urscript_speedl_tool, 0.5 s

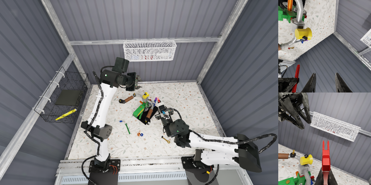R 112 561 389, -27 -18 94, 92 -33 20, 8. L 3 510 487, 64 65 40, 9 -59 80, 33. Camera 898, -1 77 64, 100 1 0

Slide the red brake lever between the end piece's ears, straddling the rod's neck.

speedl(in_tool([-0.027, 0.006, -0.082, 0.11, -0.04, -0.69]), a=5) # right
rq_move(255) # right
speedl(in_tool([0.000, 0.000, 0.000, 0.00, 0.00, 0.00]), a=5) # left
rq_move(162) # left
